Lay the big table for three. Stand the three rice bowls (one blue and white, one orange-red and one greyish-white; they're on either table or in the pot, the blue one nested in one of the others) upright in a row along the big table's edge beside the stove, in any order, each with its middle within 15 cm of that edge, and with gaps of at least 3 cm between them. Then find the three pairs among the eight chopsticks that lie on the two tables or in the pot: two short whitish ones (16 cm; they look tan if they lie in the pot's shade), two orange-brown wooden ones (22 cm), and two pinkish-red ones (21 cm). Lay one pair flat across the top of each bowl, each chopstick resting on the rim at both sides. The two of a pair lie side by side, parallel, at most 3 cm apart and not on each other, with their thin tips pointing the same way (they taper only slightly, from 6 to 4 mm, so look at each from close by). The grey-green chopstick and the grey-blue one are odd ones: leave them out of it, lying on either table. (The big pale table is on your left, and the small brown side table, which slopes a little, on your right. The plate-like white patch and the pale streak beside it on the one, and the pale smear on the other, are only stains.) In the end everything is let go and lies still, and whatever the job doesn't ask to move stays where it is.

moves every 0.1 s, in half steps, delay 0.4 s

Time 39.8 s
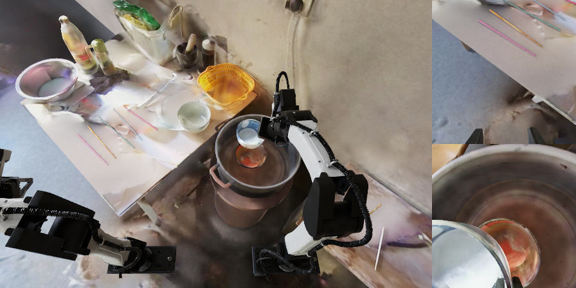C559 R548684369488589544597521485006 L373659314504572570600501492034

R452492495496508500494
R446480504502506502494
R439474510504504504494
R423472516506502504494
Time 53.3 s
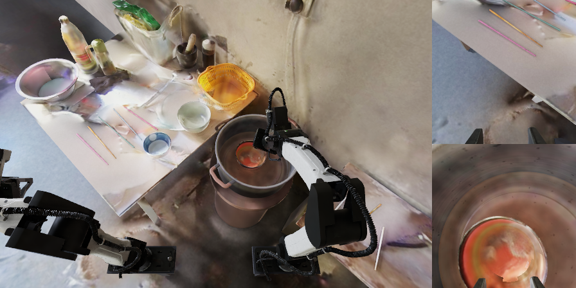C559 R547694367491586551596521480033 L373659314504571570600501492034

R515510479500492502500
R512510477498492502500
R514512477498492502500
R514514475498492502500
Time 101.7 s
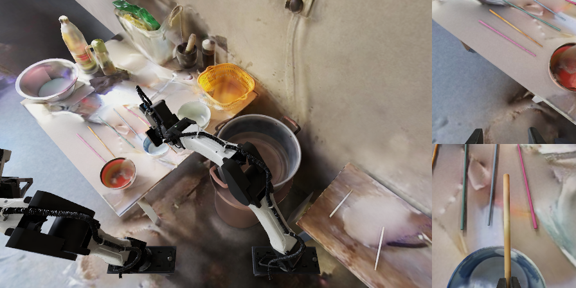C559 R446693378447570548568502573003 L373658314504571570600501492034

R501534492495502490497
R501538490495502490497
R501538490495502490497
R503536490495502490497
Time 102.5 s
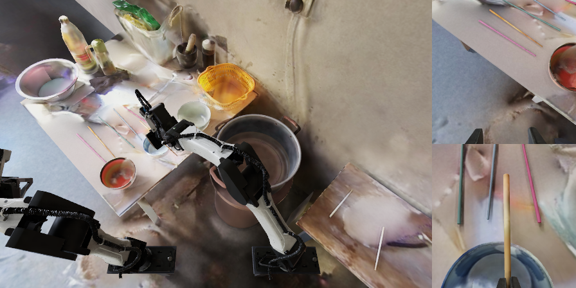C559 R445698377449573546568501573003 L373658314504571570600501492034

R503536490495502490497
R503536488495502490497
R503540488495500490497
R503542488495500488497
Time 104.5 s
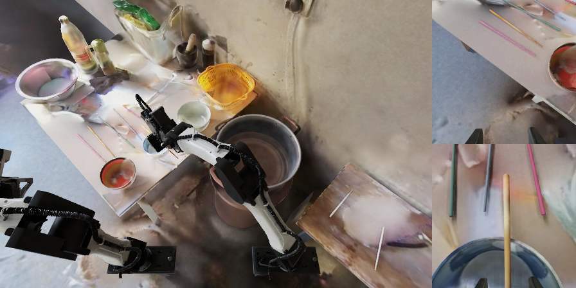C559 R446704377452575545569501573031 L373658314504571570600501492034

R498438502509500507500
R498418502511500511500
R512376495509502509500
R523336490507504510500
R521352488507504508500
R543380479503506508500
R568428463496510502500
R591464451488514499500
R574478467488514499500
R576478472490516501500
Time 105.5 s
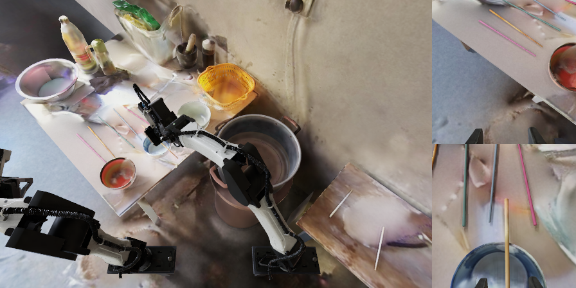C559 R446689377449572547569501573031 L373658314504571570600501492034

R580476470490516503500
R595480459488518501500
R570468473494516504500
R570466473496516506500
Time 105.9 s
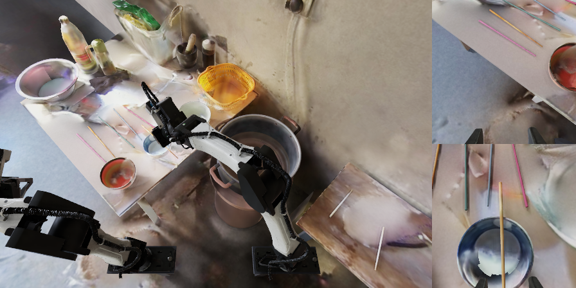C559 R454684371451573547571502571031 L373658314504571570600501492034

R576476466494516504500
R591484461492518503500
R568478475494516504500
R570476475496516504500
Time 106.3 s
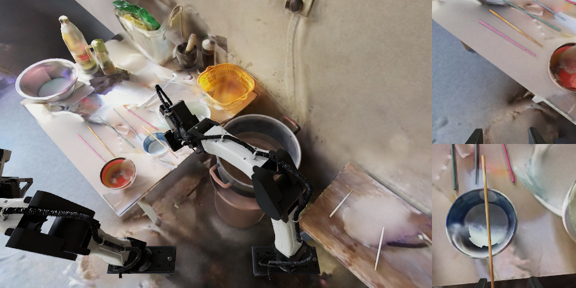C559 R466684366455576546575505566031 L373658314504571570600501492034

R576480466494516502500
R591490457492518501500
R572484469494516500500
R574488465492516501500
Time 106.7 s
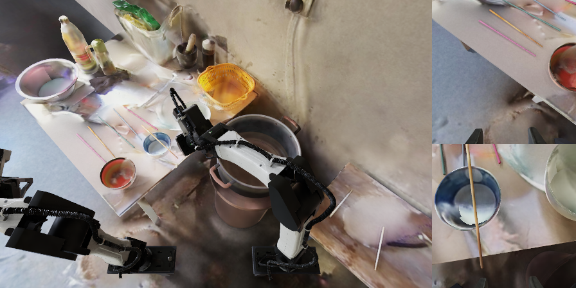C559 R477683362458578546579507561031 L373658314504571570600501492034

R579494460490518499500
R599504451488520497500
R579498460490516497500
R577498458490516497500
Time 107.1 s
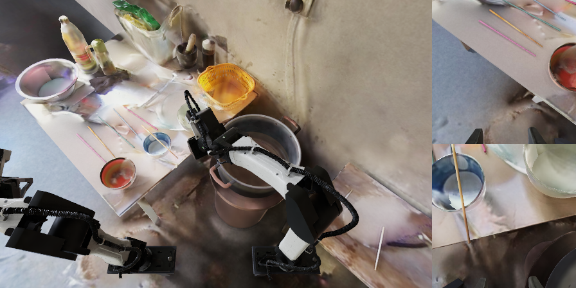C559 R487682358460578548583509556031 L373658314504571570600501492034

R581502454490516497500
R598510445488520495500
R579506454488516495500
R575504457490516495505
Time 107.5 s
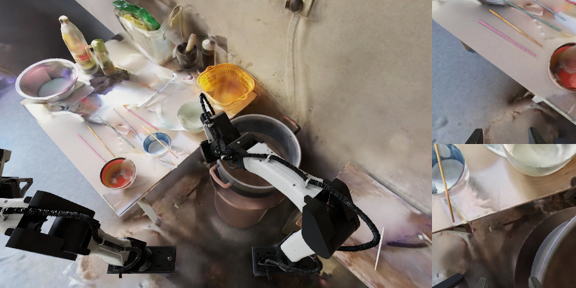C559 R497681354463579548586510549031 L373658314504571570600501492034

R581510452487518493505
R598516443485520493500
R579510452487518493500
R577510452489516493500
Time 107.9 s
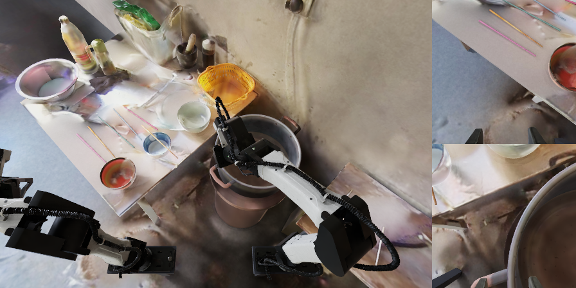C559 R507681349467581549589510544031 L373658314504571570600501492034

R581514450487516491500
R600518443487520489500
R579514450489516491500
R577514456489514489500
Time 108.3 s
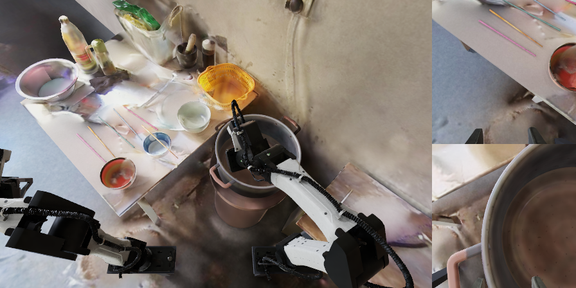C559 R518680345472582549593510536035 L373658314504571570600501492034

R586518464487514485500
R604520464485518483500
R577518462487512487500
R574516467487510485500
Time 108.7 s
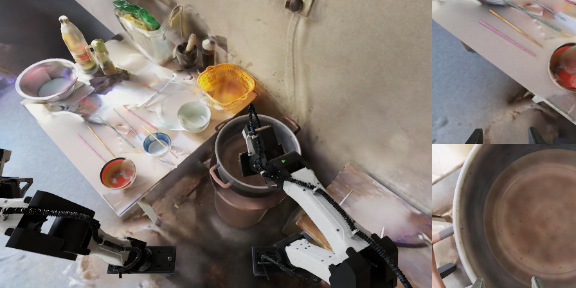C559 R529680340477583550596510527035 L373658314504571570600501492034

R578518472487510485500
R597518479487514483500
R573514479487510487500
R566512475487508487500
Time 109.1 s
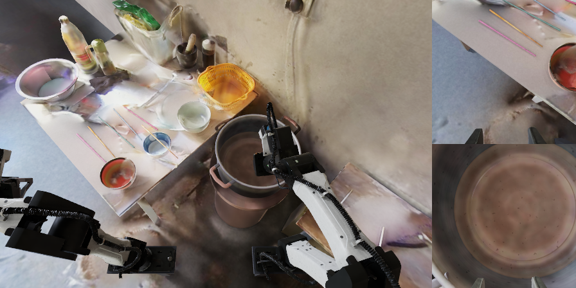C559 R541680340486585550598506517035 L373658314504571570600501492034

R570512473485508487500
R588512476483514487500
R567508477485510489500
R562504473485506491500
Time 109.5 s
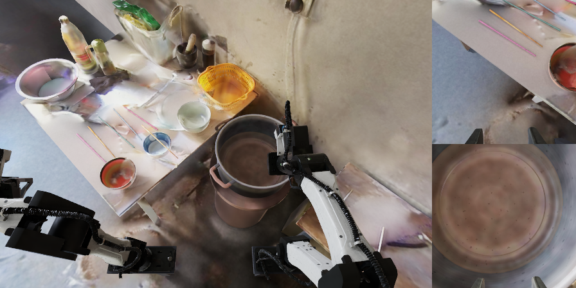C559 R554681340495587549600501508035 L373658314504571570600501492034

R566498471487508489500
R584498468485512489500
R560500472487508493500
R558502466485506493500
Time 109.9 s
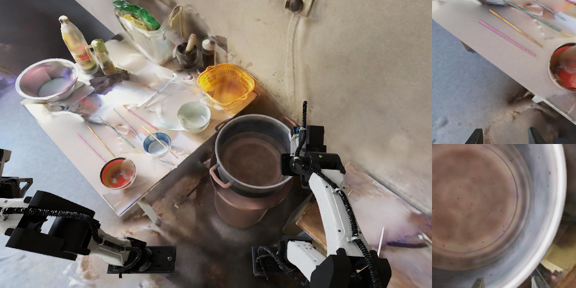C559 R566683339503589545600496500035 L373658314504571570600501492034

R561504459483508493500
R577506454481512493500
R553504462486508495500
R549508456486506497500
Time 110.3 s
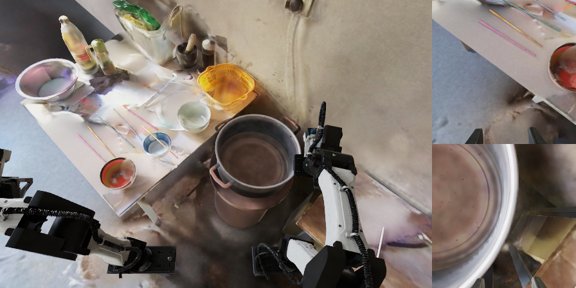C559 R577684337510590541599492493035 L373658314504571570600501492034

R553512450484508497500
R568518441482512497500
R545516453484508499500
R538518449484506499500
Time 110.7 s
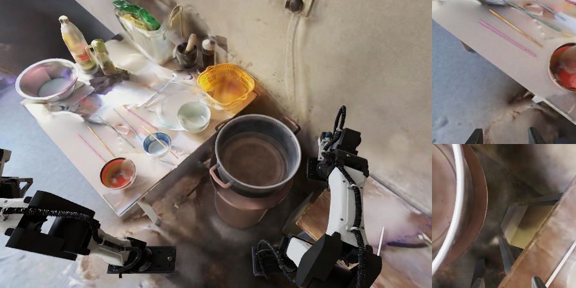C559 R589685333516592536598489486035 L373658314504571570600501492034

R542520443484506499500
R555526430482512501500
R538526443484508503500
R530528442484506503500
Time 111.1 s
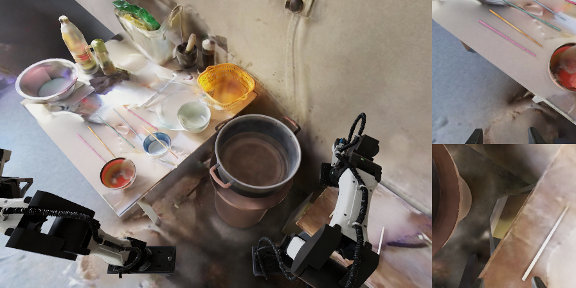C559 R598686328520593531597486479035 L373658314504571570600501492034

R531530436484506503500
R543536423482512505500
R528532440484508505500
R522532440486506505500
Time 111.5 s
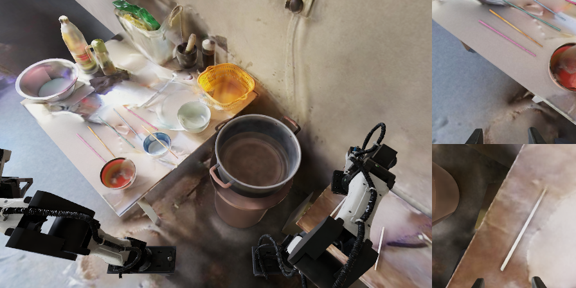C559 R608688320524594525595484472035 L373658314504571570600501492034

R521532432486506505500
R530536418484512507500
R517530437487508509500
R518530443487506509500
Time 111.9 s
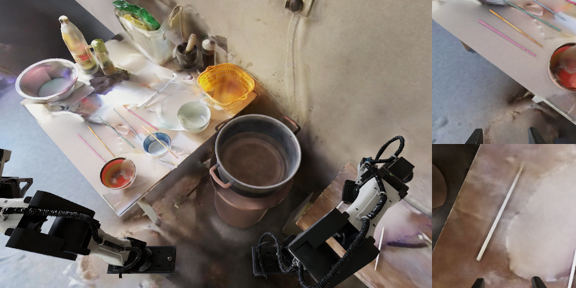C559 R616691312525595519592482466035 L373658314504571570600501492034

R526530440489506509500
R539534427489512511500
R528524444491508509500
R537516459492506507500
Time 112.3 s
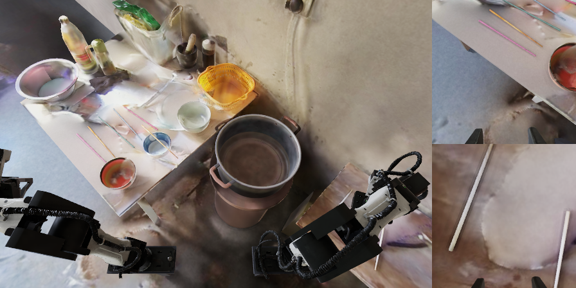C559 R622694302525596513590482461035 L373658314504571570600501492034

R552508466494506504500
R566510463494510504500
R550508466496508504500
R538506471496506504500
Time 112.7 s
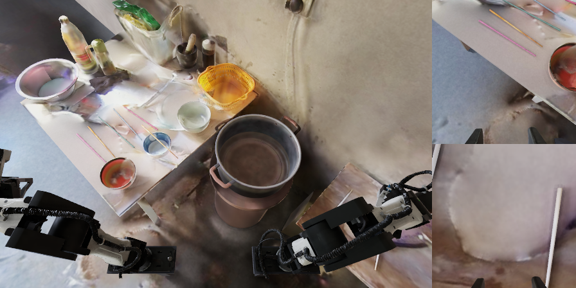C559 R627700293521598507588484455035 L373658314504571570600501492034

R530504476496504506500
R530506476496506506500
R524506478496506506500
R515504481496504506500
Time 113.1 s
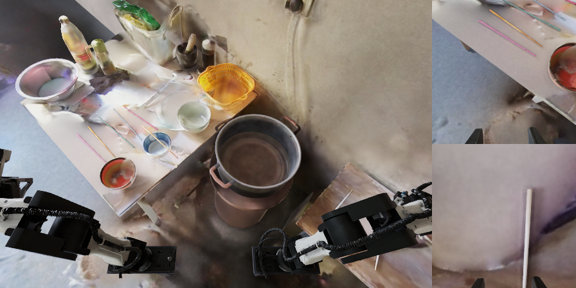C559 R637702288520598505586485451035 L373658314504571570600501492034

R511502483496504506500
R509502483496504506500
R509502483497504508500
R507504483497504508500
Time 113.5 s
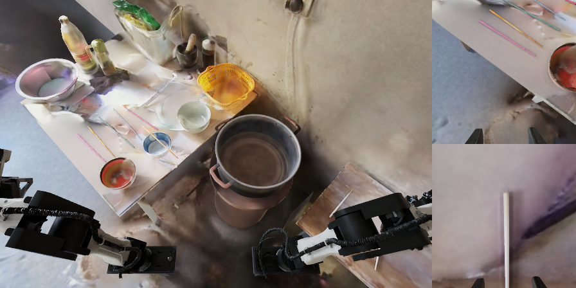C559 R643704286519598503584485448035 L373658314504571570600501492034

R505504484497504508500
R495504484497502508500
R491502487497502508500
R489500489497500508500
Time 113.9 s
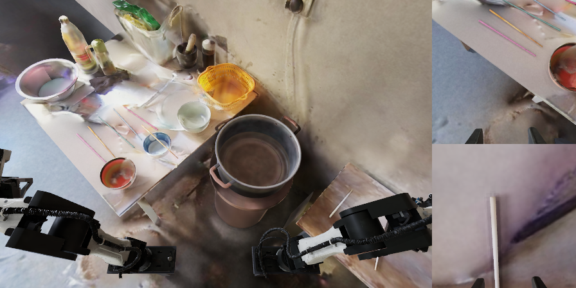C559 R646704285519598503583485447035 L373658314504571570600501492034

R489500491497500508500
R487500491497500508500
R487500489497500508500
R485500489497500508500
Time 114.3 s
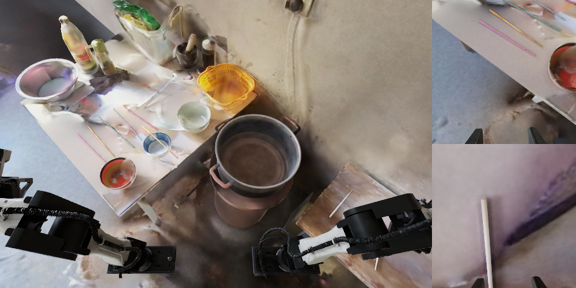C559 R648705284519598503583485446035 L373658314504571570600501492034

R485500489497500508500
R485500489497502508500
R485500489497502508500
R485500489497502508500
R485500489497502508500
R485500489497502508500
R487500491498502506500
R487500493498500506500
R488502497498500506500
R488502499
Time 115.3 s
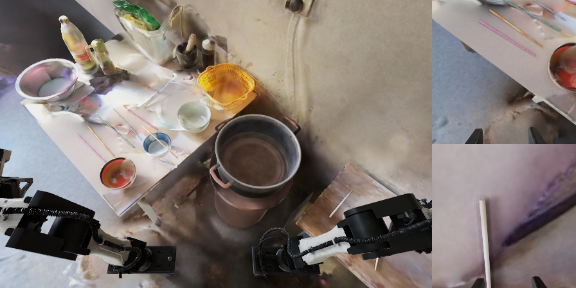C559 R649705284519598503583485446035 L373658314504571570600501492034

R490502499
R490502499
R492502499
R492502501
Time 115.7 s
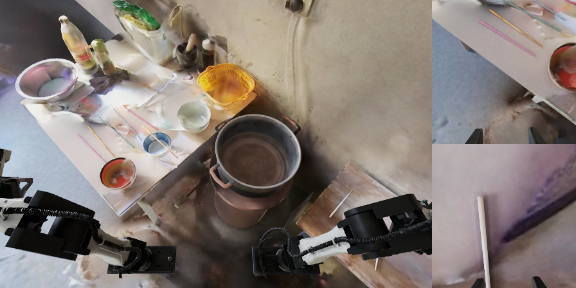C559 R648704283519598502582485445035 L373658314504571570600501492034

R492502501
R490502499
R490502499
R490502499
R490502499
R486506497498498506500
R481508493499498508500
R481510491499498508500
R479512489499498508500
R475514490499498508500
R473516492499498510500
R469518490499498510500
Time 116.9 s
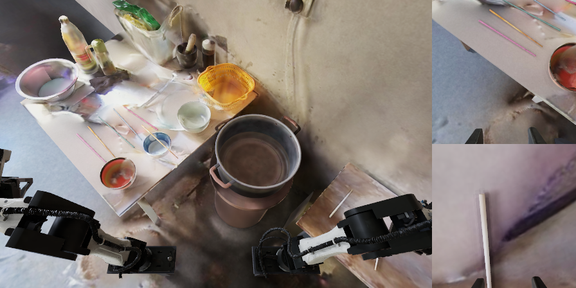C559 R648704283518598502583486446035 L373658314504571570600501492034

R465522488499496512500
R463522489499496512500
R463524491499496512500
R463526493499498512500
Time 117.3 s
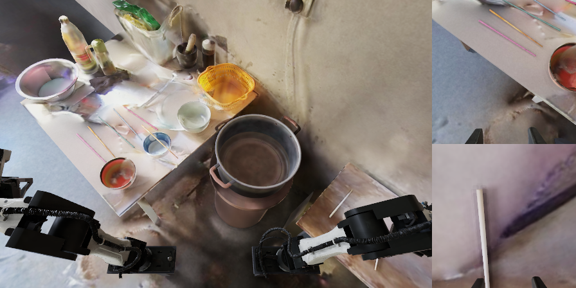C559 R648705282517598502583486446035 L373658314504571570600501492034

R466524494499498512500
R470526496499498512500
R472528496499498514500
R470532496499498514500
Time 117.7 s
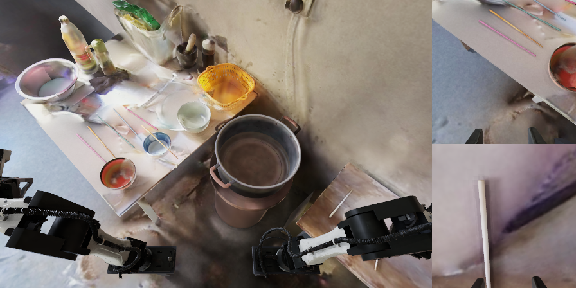C559 R646706280515599501584488447035 L373658314504571570600501492034

R470534496499500516500
R470534498499500516500
R470532498499500516500
R470532498499500516500
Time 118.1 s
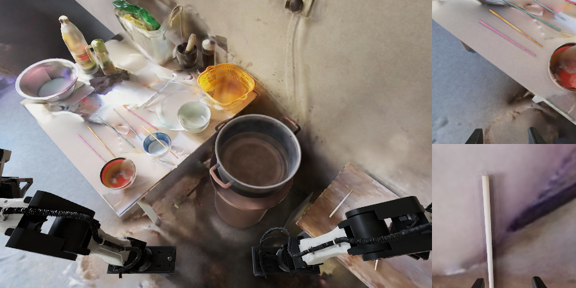C559 R645707280514599501584489447035 L373658314504571570600501492034

R470530498499500514500
R470528498499500514500
R470530498499500514500
R468532498499500516500
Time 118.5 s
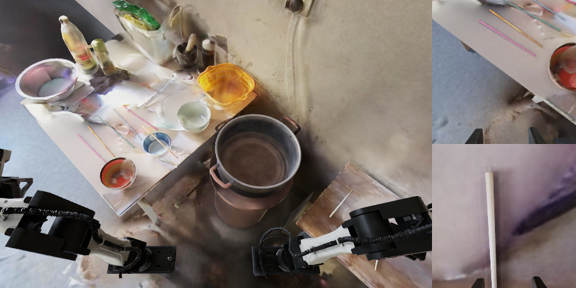C559 R644710280510600500585492447035 L373658314504571570600501492034

R468532498499500516500
R468532498499500516500
R468530498499500514500
R468528498499500514500
